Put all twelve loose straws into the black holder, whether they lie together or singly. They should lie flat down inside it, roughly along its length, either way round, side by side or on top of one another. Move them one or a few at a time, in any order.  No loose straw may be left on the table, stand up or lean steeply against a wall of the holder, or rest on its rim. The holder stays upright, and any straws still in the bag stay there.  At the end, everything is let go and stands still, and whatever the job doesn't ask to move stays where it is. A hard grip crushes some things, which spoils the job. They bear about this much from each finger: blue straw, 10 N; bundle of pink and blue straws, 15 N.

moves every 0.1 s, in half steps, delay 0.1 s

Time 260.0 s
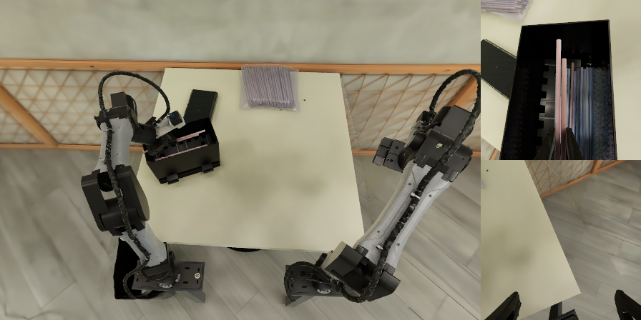C560 R598662342520587544590501456093 L446697385555577533536514408012

L515434513528512500500
L515438513526508500500
L515438515524508500500
L513438515524506500500
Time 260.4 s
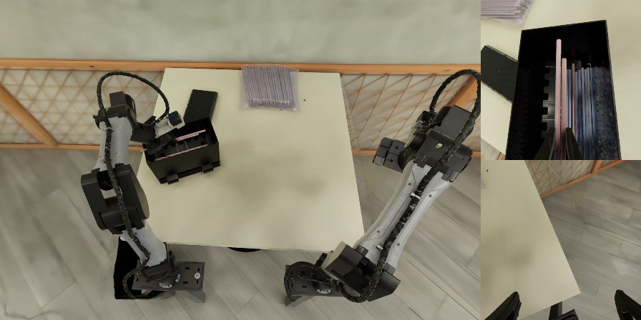C560 R598662342520587544590501456093 L446696385556576533533516407012

L511442513522506500500
L508454505518504500500
L506468501512502501500
L504484502506502501500
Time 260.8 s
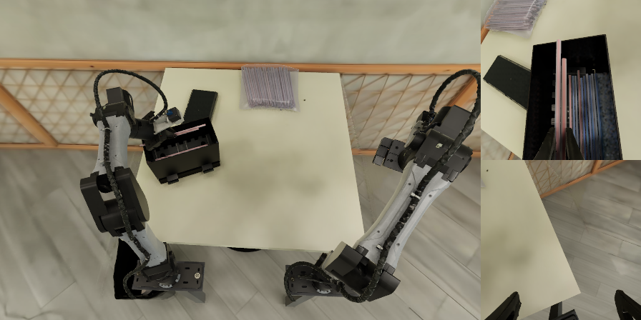C560 R598662342520587544590501456093 L447690387557573538532523408012

L502496504
L500504504
L500506502
L498508502
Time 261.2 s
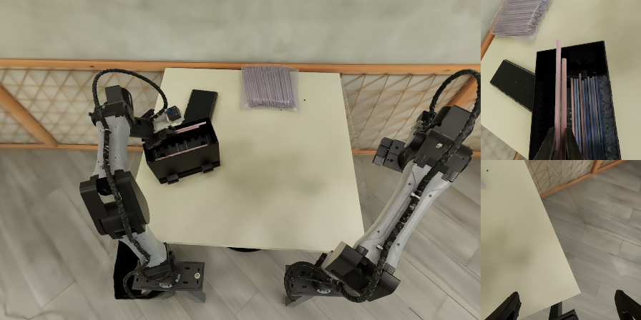C560 R598662342520587544590501456093 L448688387557572539531526408012

L498508502
L498508502
L498506502
L498506502
L498506502
L498506500
L498506500
L498504500
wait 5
L506514503
L515526507
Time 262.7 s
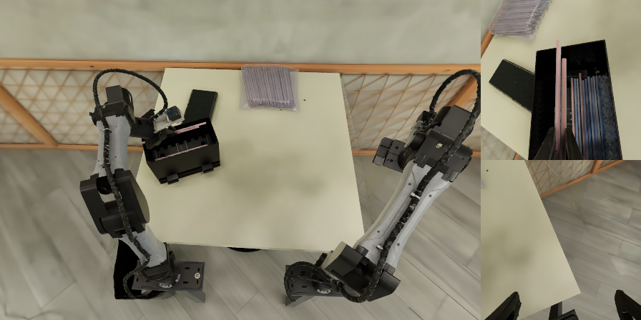C560 R598662342520587544590501456093 L448688387557572539531525408012

L516550505490500497500
L512572497479500494500
L504584496473498490500
L501588494469498491500
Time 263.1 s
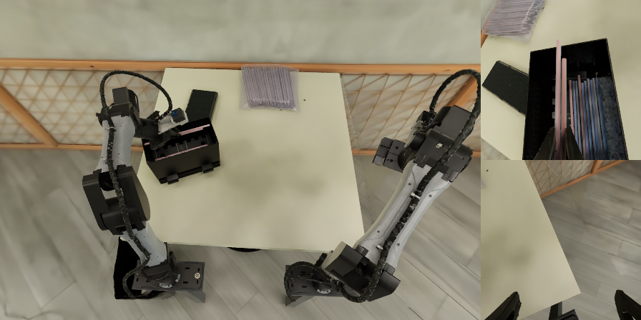C560 R598662342520587544590501456093 L450694388559573536529522407012

L501580492471498490500
L501570490475496490500
L503560488479496492500
L503554486481498492500
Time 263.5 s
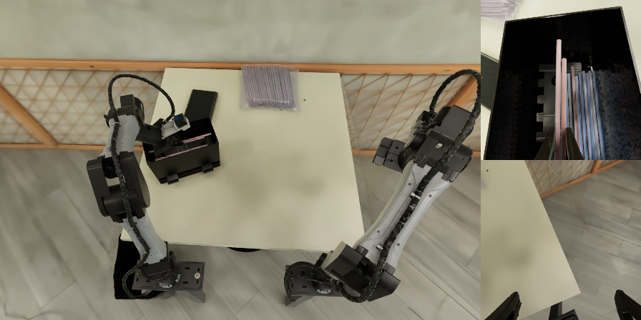C560 R598662342520587544590501456093 L450705389561575527530510405012

L505550486481498492500
L505548486481498492500
L505532486485498493512
L505520486489498493512
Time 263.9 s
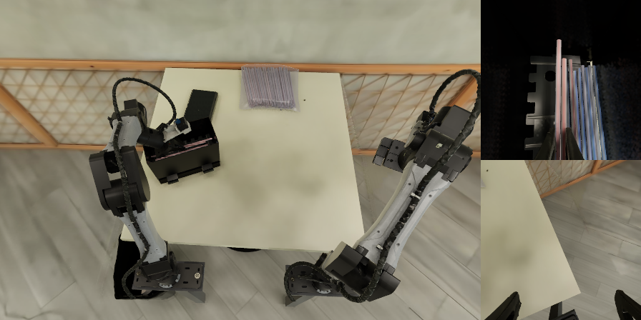C560 R598662342520587544590501456093 L450713389562575522530503405014

L505512488494498495508
L505510488494498495500
L505510488494498495500
L505510488494498495500
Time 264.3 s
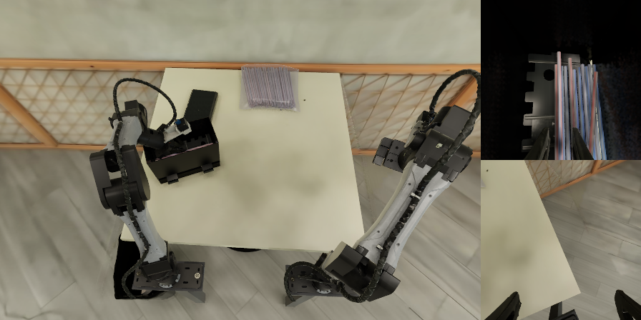C560 R598662342520587544590501456093 L450713389562575521530502405024

L505508488494498495500
L505504492496498494500
L504500496
hold
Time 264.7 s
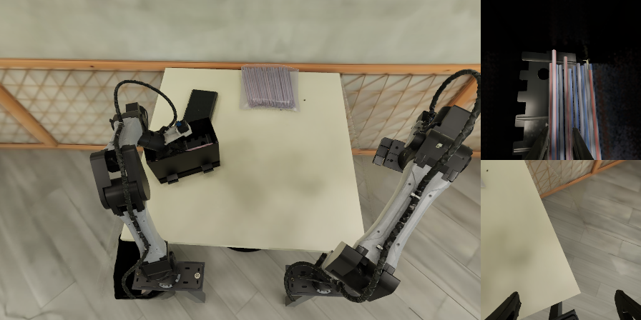C560 R598662342520587544590501456093 L450715387563575519530499405024

hold
hold
hold
hold
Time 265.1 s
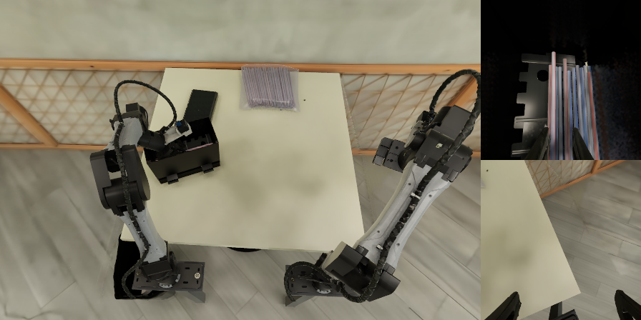C560 R598662342520587544590501456093 L451715387564574519531498405024

L498484500504500502500
L498468500508500505500
L496442502517500507500
L496416502523500510500
L494374502533496515500
L490344505540492519500
L477338490530466524540
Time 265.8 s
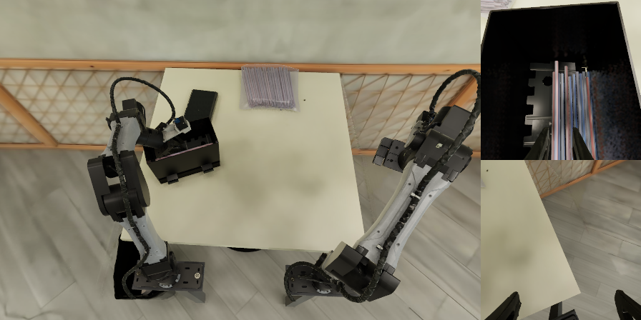C560 R598662342520587544590501456093 L451705387563574526531507405024

L466344475516442525540
L460378451498422520540
L455410438485412513531
L466448449485432509522
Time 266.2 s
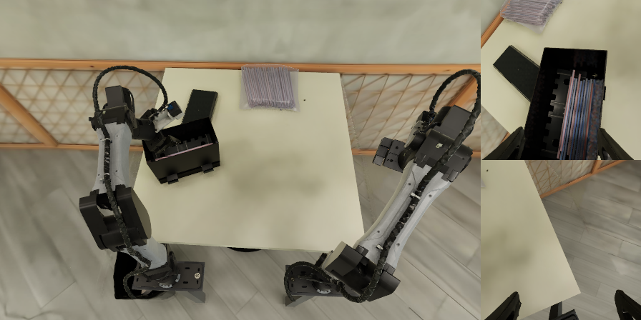C560 R598662342520587544590501456093 L447682382547575547552519417079

L477468462489452507507
L484484481493472507500
L485492491497484508500
L488490497503490510500
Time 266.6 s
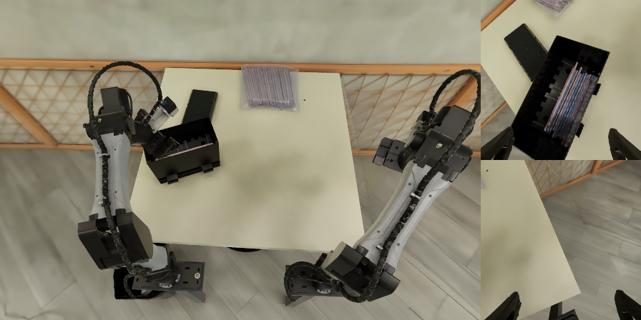C560 R598662342520587544590501456093 L445677377536578550569514429093

L490486499505494510500
L490484501507494509500
L492484501507496509500
L494484501507496509500
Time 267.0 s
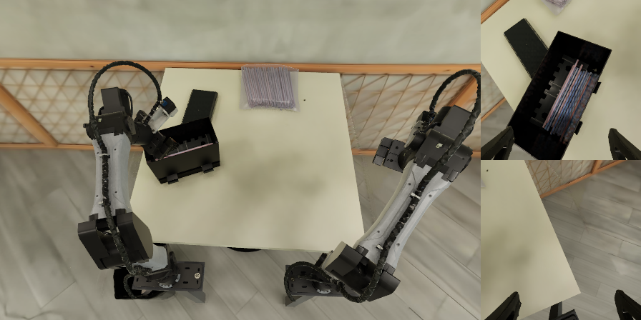C560 R598662342520587544590501456093 L445678376534580550571513431093

L496486500506498505500
L496490502506500503500
L497494506
L497498506
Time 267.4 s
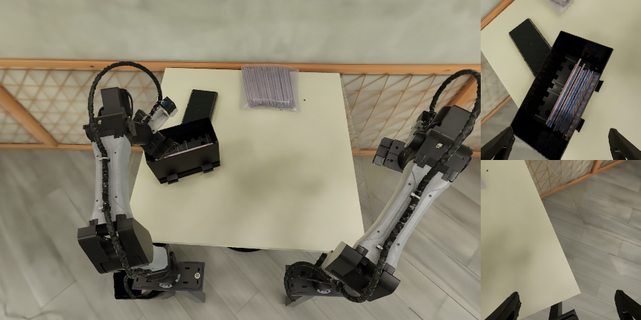C560 R598662342520587544590501456093 L444676376531579552571517432093

L498500504
hold
hold
hold
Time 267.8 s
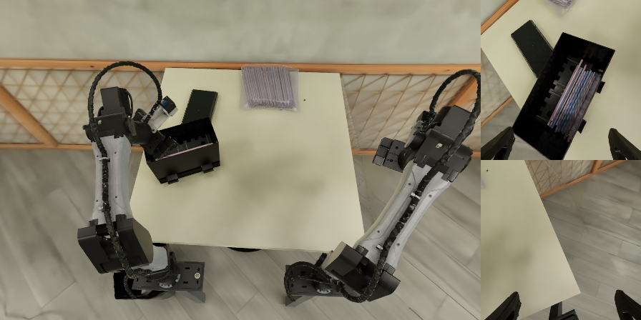C560 R598662342520587544590501456093 L444675376531579553571518432093

hold
hold
hold
hold
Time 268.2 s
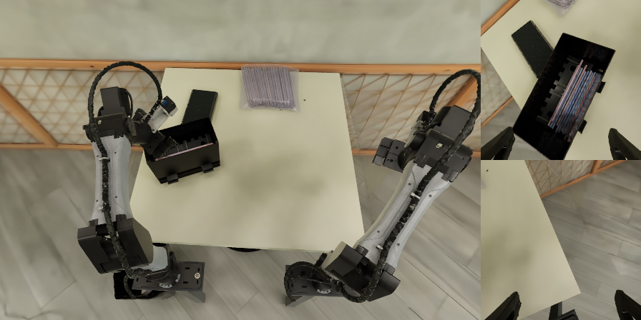C560 R598662342520587544590501456093 L444675376531579553571518432093

hold
hold
hold
hold
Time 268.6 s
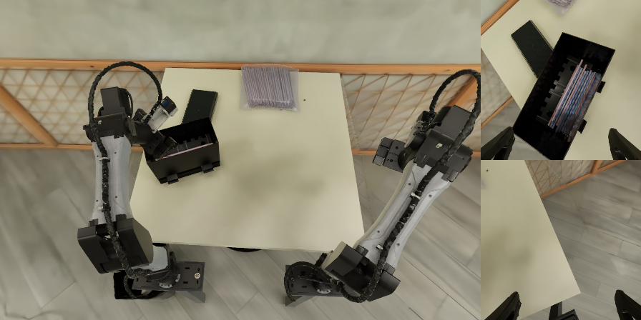C560 R598662342520587544590501456093 L444676376531579553571518432093

hold
hold
hold
hold
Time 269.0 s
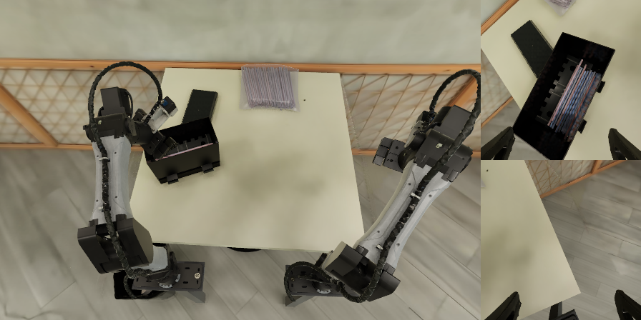C560 R598662342520587544590501456093 L444676376531579553571518432093

done
